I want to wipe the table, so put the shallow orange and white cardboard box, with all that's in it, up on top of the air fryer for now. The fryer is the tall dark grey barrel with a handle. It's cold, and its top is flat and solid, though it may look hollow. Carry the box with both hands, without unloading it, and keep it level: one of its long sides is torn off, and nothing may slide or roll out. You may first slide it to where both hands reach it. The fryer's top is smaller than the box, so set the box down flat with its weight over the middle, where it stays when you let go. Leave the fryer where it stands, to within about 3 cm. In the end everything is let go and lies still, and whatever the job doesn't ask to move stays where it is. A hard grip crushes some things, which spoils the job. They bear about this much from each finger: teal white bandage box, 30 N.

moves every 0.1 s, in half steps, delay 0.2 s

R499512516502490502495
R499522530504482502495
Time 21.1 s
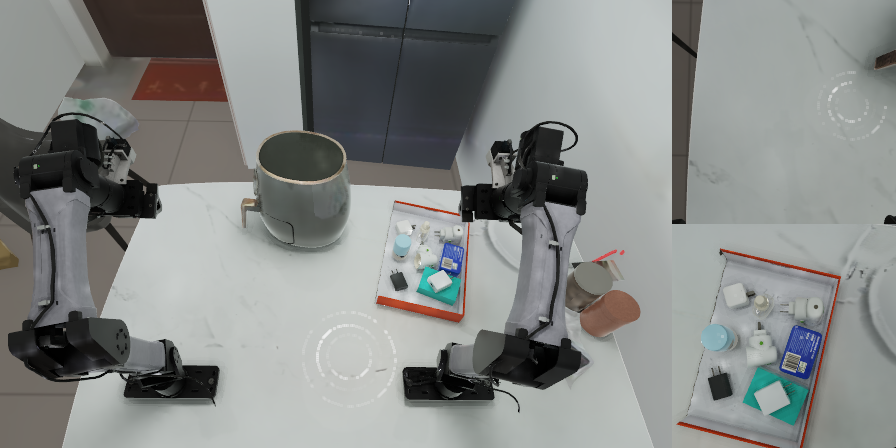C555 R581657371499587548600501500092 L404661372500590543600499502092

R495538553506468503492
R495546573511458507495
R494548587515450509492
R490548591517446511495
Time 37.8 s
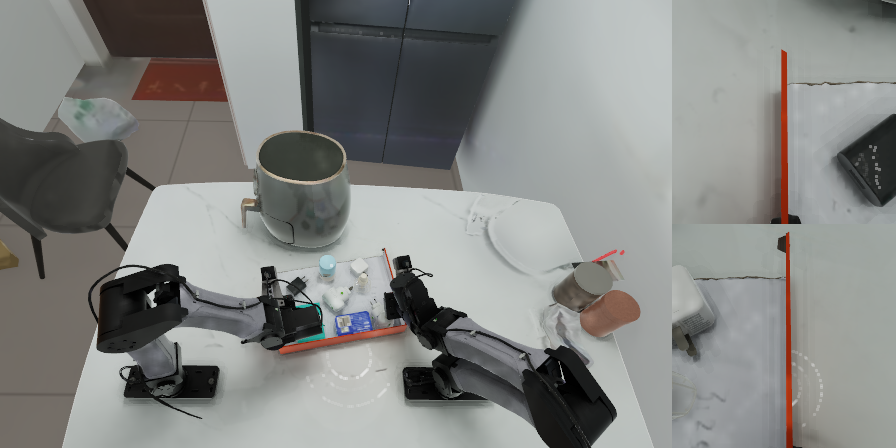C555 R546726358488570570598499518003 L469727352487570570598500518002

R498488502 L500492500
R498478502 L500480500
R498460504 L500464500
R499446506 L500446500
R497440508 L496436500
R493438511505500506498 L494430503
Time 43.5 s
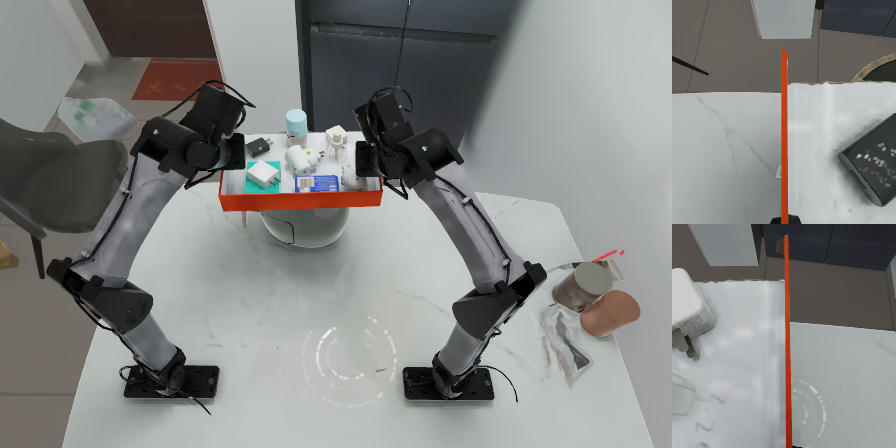C555 R525645398496570571600500505003 L448644400493572569600503507003

R500508544 L525518576503514494498
R503506538 L528516568505514491498
R507504528 L531516559505514491498
R510510517 L535520549503514492498
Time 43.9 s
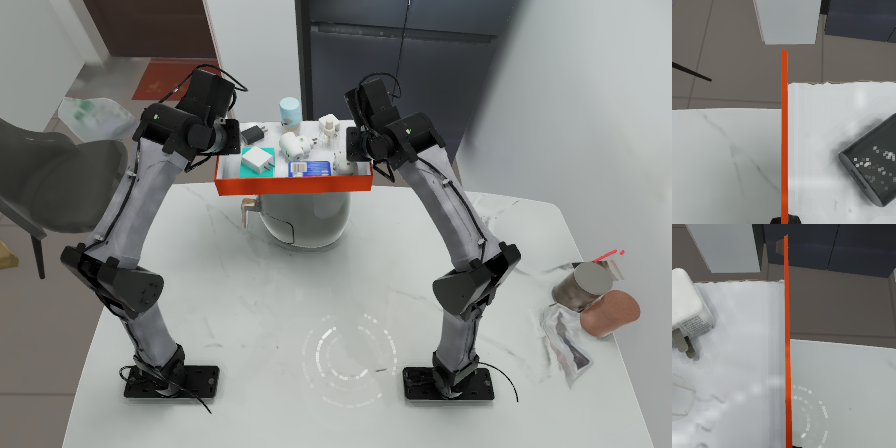C555 R521646407496569572600500505003 L445645409492572569600503507003

R515514509498506498498 L538524543503514494498
R517518507496506498498 L538528539501514494498
R515524509496506498498 L536534539501514494498
R515528509496506498498 L534538541501512494498
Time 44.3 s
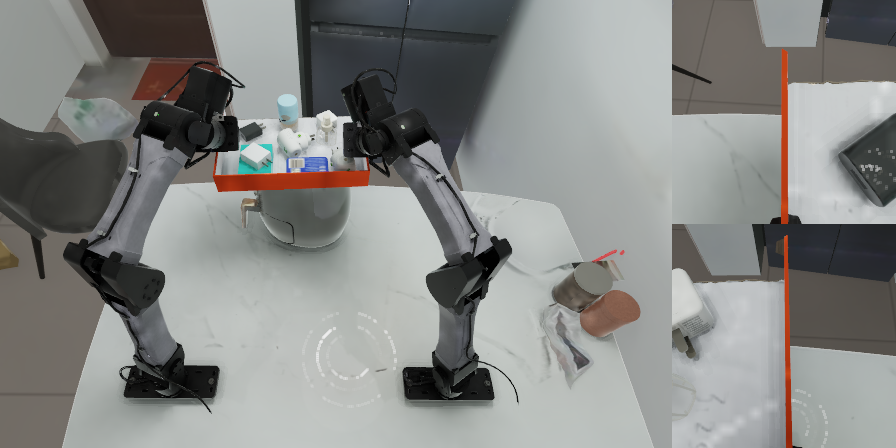C555 R520646409496569572600500506003 L444646411492571570600503508003

R515530509496506498498 L532540539501512494498
R515520507 L531528535503512494498
R518510502 L533518531503512494498
R518504500 L533512529505512493498
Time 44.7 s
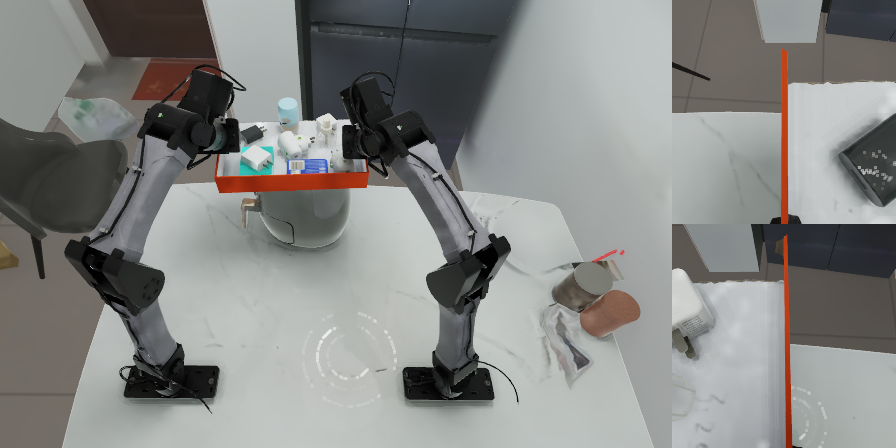C555 R520650410497570571600499505003 L444649412493573568600503507003

R518504500 L533510529505512493498
R518504500 L533510529505512493498
R520504500 L533510527505512493498
R518502496 L533510527505512493498
R518498494 L530506523505510493498
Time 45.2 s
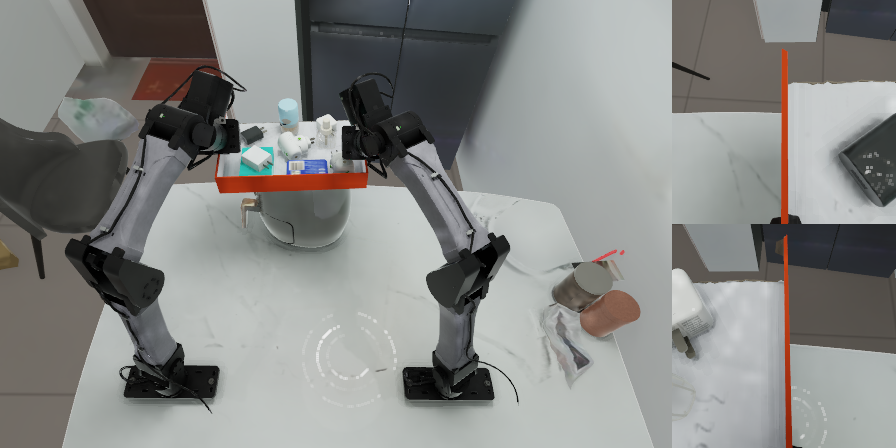C555 R520650411497570571600499505003 L443650413493573568600503507003

R515494493 L528498520506510495498
R509490491 L521492514506508495498
R503492490 L515490507506506497498
R499494492 L510490503
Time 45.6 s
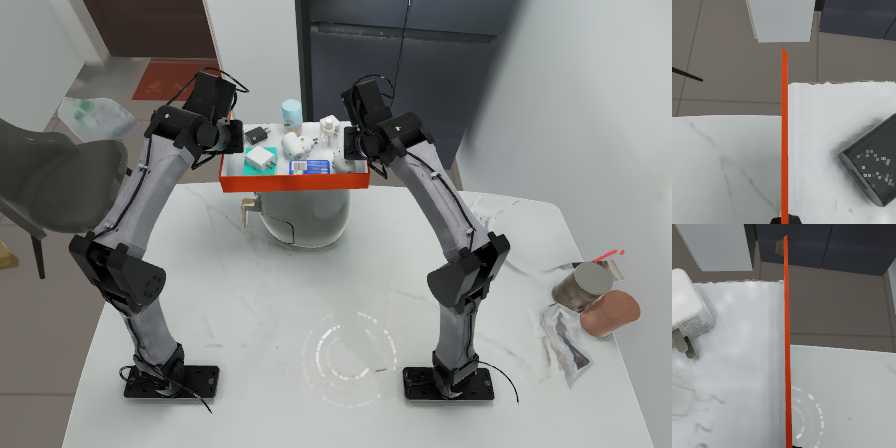C555 R522651411500570571600498503003 L445653415496573568600501505003

R497498492 L508492501
R495500492 L506496499
R495502492 L504496498
R495502494 L504496498
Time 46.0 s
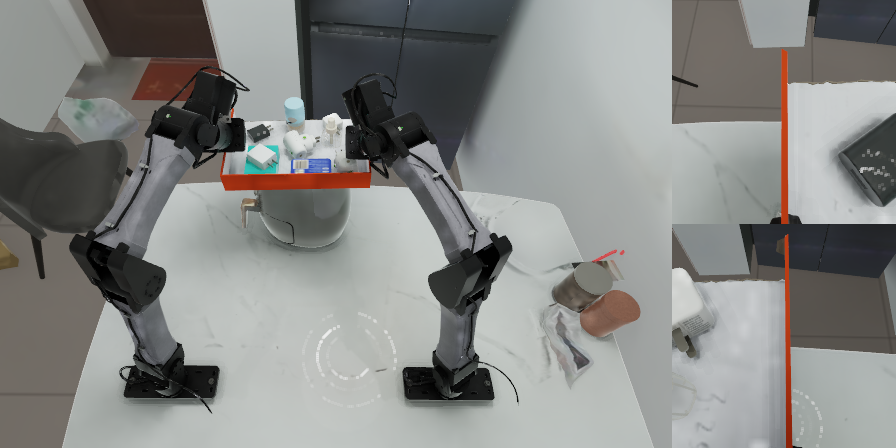C555 R523650411500570572600498502003 L446652416497572570600501503003

R498502496 L502498498
R496502496
R496502498
R496502498
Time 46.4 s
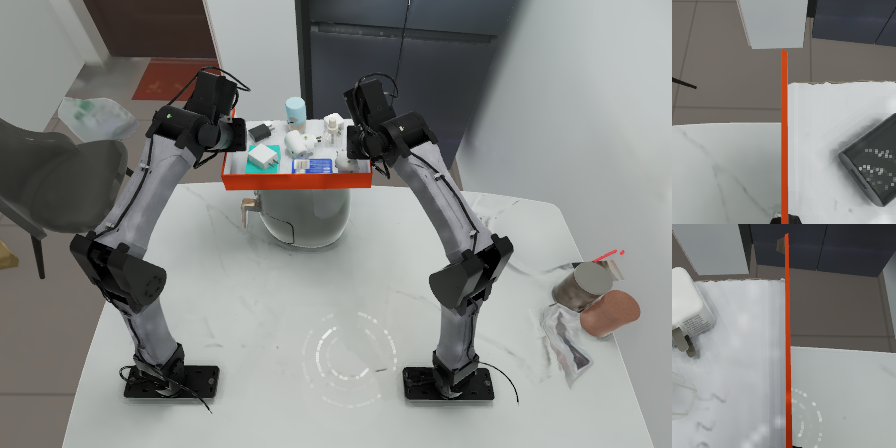C555 R524650411501570572600498501003 L447652416498571570600501503003

R496502498
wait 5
R496508500 L498508498
R496516500 L498516498
R496520500 L498518498
R494518503 L496512496
R492506505506496503498 L492498497
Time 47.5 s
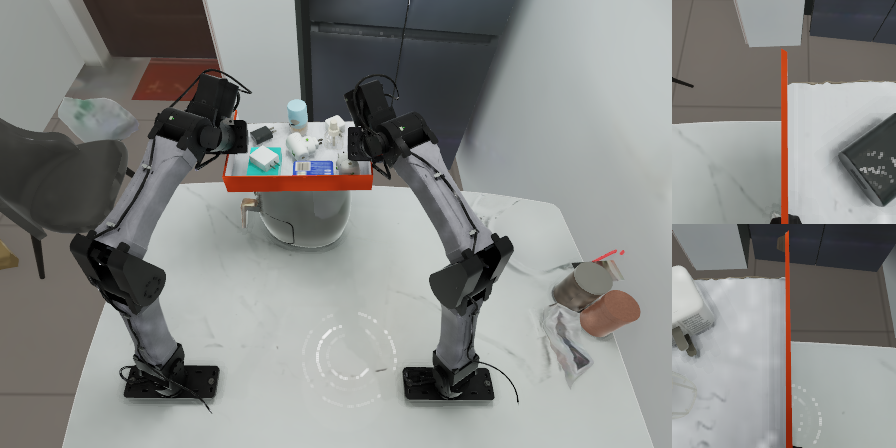C555 R524652410501572570600497501003 L448654416499572569600500502003

R491506507506496501498 L492500499
R491504507504496502498 L492500499
R491504507 L492500499
R491502507504496502526 L492500499500496500526
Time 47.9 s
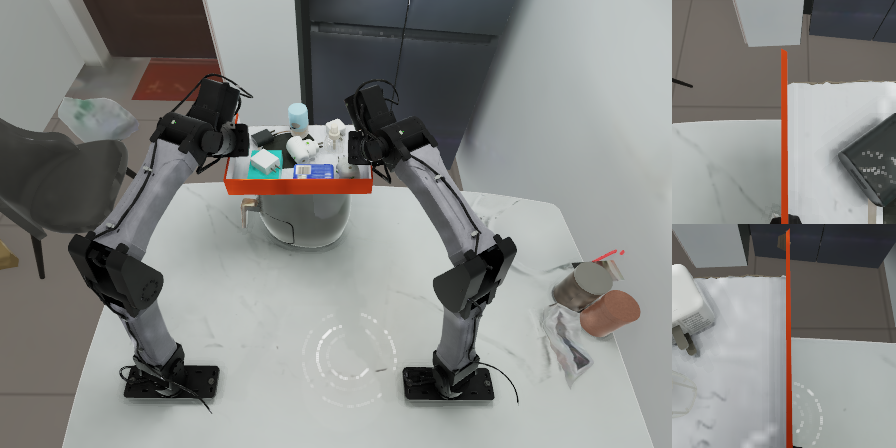C555 R524654410501572570600498500003 L448655416499572570600500501003

R491502507504496502526 L492500499500496500526
R495504507504498500518 L492500497500496500518
R504522504497502492500 L481506494496494502500
R508538503493502487500 L479508494494492503500
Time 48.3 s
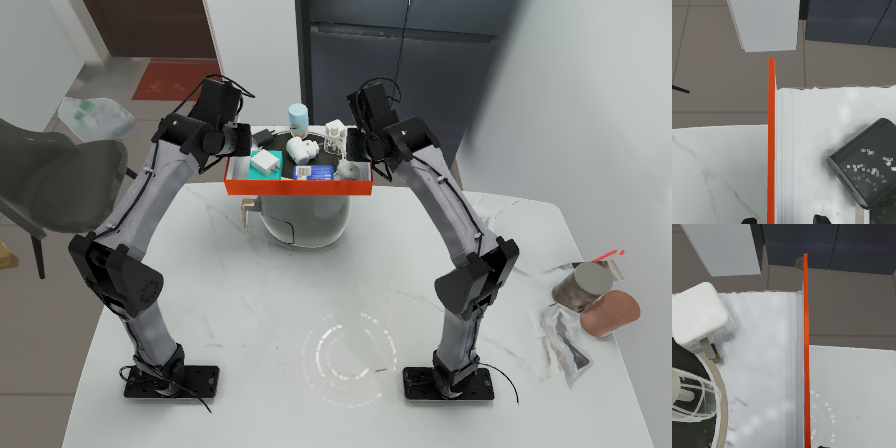C555 R522649410494568573600505503027 L450654417501570572600500500027

R508536501491502487500 L479506492494494503500
R508516495495502488500 L483492486496494502500
R509494489499502490500 L484480477498494502500
R510474473501504492500 L487458463502494502500
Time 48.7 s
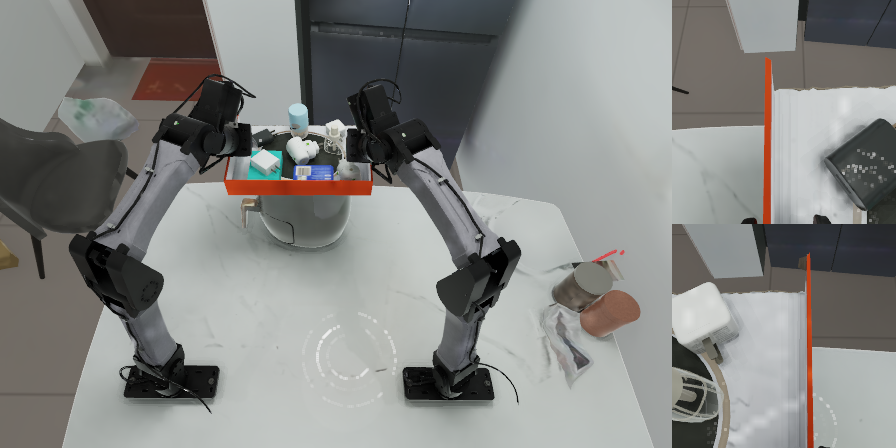C555 R522651410495569572600504503027 L450655417500570571600500500027

R513454461503504492500 L490434453506496499500
R514432436505504493515 L490410431512496499515
R517416416508504495515 L496400414514496499515
R527416403508506497508 L499408404512496499508
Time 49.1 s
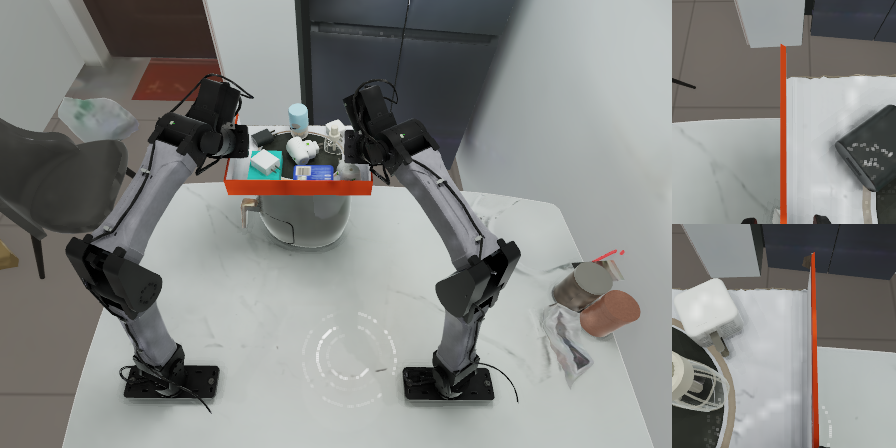C555 R521649408496568573600501505030 L448652414498571571600501501031

R535418400510510497500 L496418406510496499500
R540430414508512497500 L491438419506494501500
R538444426506512497500 L488452431504494502500
R536468455502512496500 L488470455502492502500
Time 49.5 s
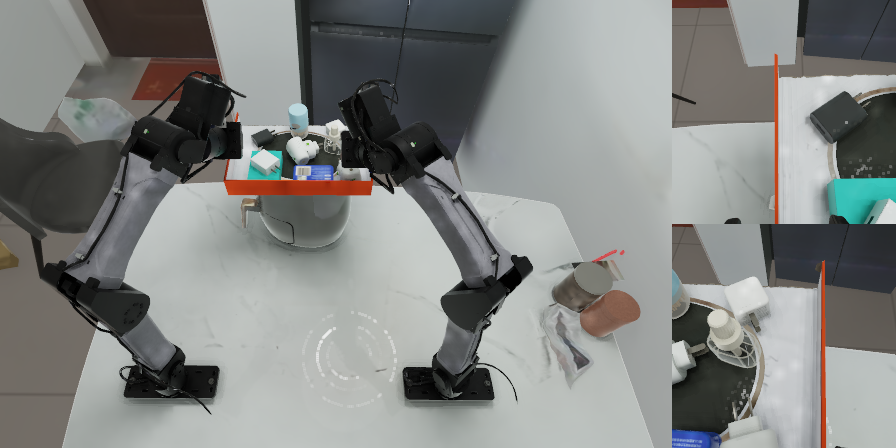C555 R519635394493563578600501508041 L450636399500564577600500499042

R536486471499512494500 L490482473500494500500
R533494483497512494500 L489490485498494500500
R529494485500510496500 L493492489
R527492488500508498500 L493492491
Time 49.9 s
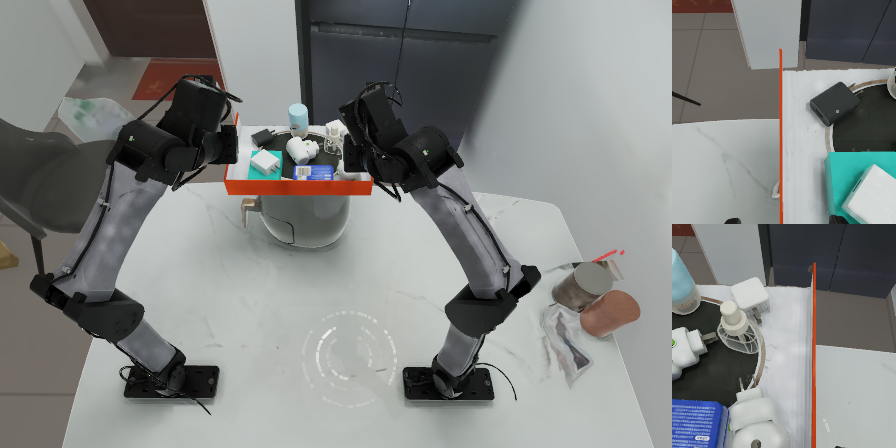C555 R520632390495562578600500506041 L449634395499564577600501500042

R523492488500508498500 L495494492
R521492488500506498500 L497494494
R517492490 L500498496
R510492495
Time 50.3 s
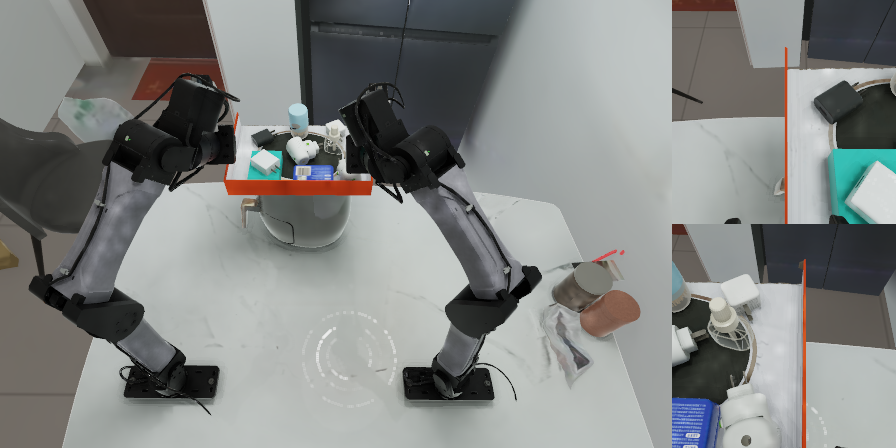C555 R522632389498562578600499504041 L448632393498563577600500502042

R504496498 L502506502
L502506504
L502504504
L502504504
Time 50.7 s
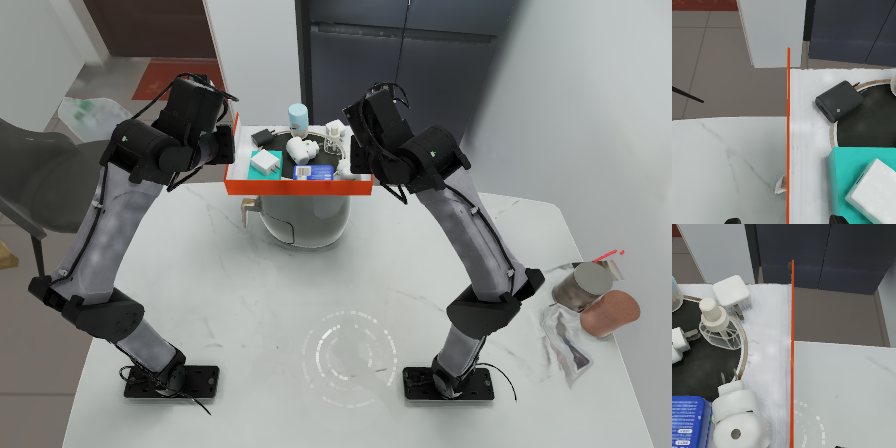C555 R524631388499562579600499502041 L448632393498563577600500503042

L502504504
L502504504
L502504504
L502504504
L502504504
L502502504
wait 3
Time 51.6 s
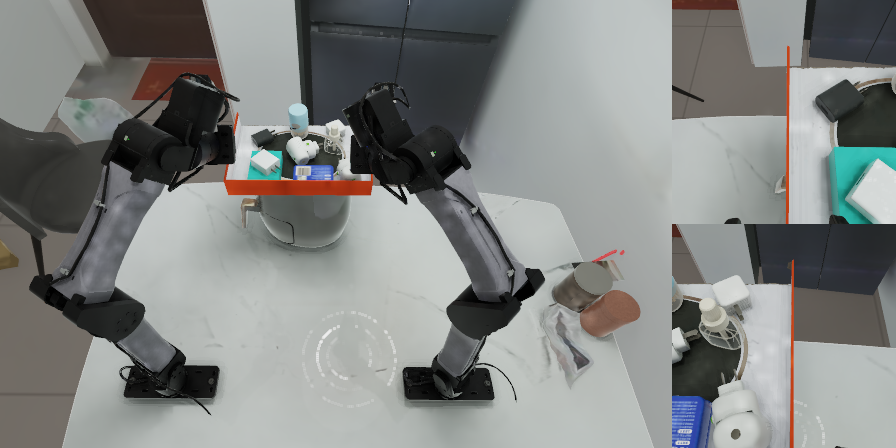C555 R524631388499562579600499502041 L448633393498564577600501503042

hold
hold
hold
hold
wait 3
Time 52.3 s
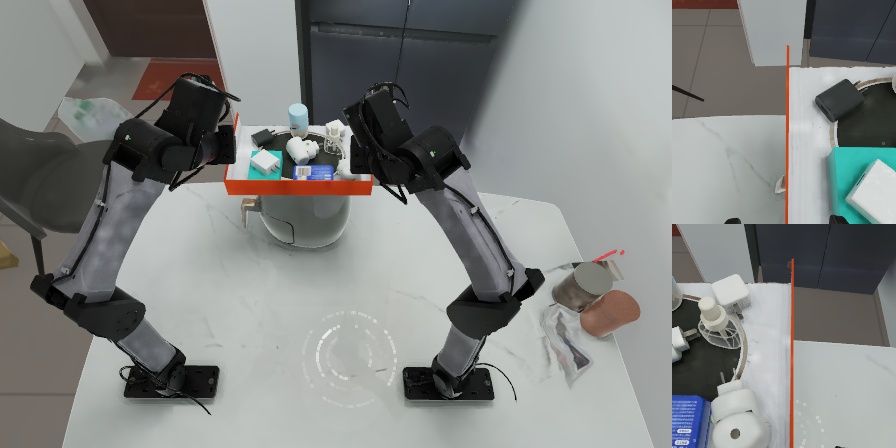C555 R524631388499562578600499502041 L448633393498564577600501503042

hold
hold
hold
hold
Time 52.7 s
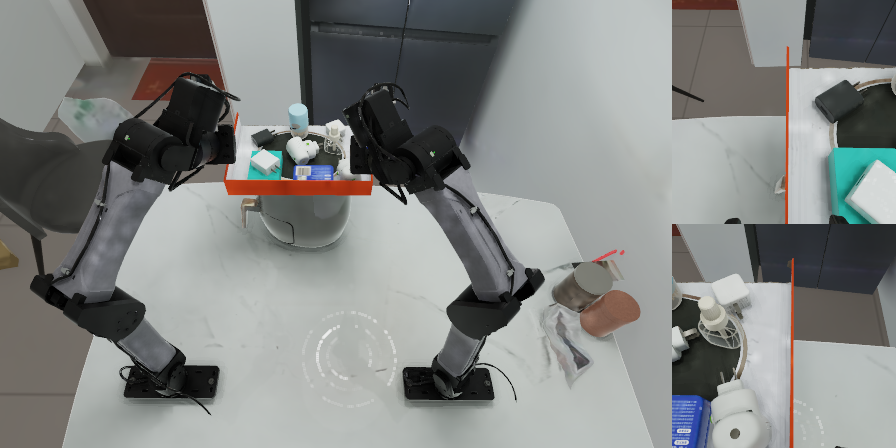C555 R524631388499562578600499502041 L448632393498564577600501503042

hold
hold
hold
hold
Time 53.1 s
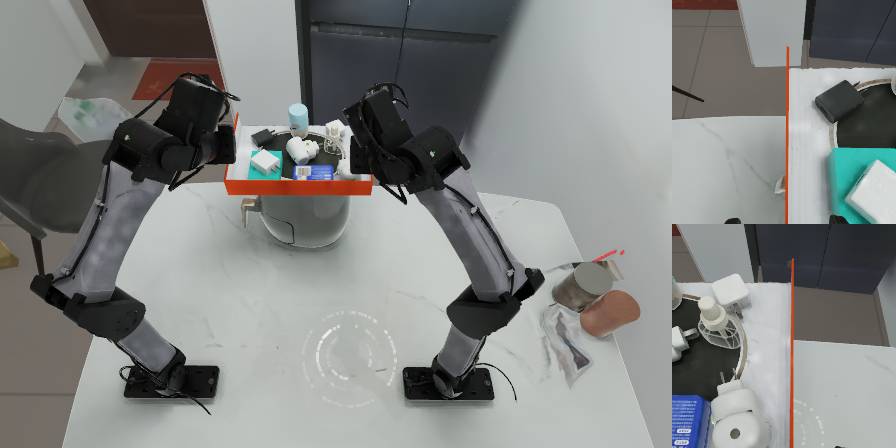C555 R524631388499562578600499502041 L448632393498564577600501503042

hold
hold
hold
hold
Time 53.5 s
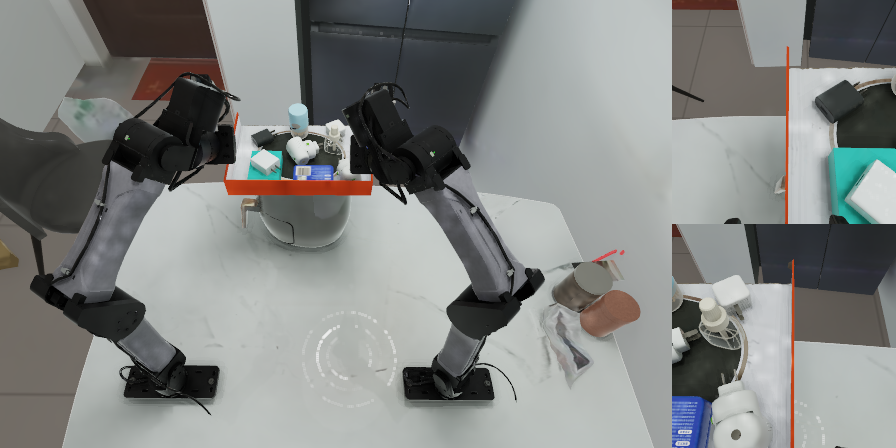C555 R524631388499562579600499502041 L448632393498564577600501503042

done
